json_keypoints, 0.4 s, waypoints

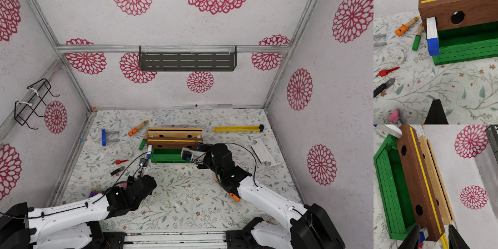R 318 -90 203, 78 51 -36, 56 -30 77, 38. L 239 130 116, 81 -5 -58, -15 -98 -13, 0. Camera -117 -51 881, 64 0 -77, -1 -100 -1
{"right": {"points": [224.2, -151.4, 246.1, 301.9, -81.5, 180.6, 333.9, -99.0, 225.2]}, "left": {"points": [141.1, 136.1, 185.7, 237.3, 120.5, 115.0, 240.3, 140.1, 117.6]}}

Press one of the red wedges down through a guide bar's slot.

{"right": {"points": [237.1, -168.1, 262.4, 300.8, -101.5, 180.5, 341.0, -129.6, 208.4]}, "left": {"points": [146.1, 126.2, 161.0, 261.6, 110.0, 131.2, 263.0, 129.9, 132.4]}}
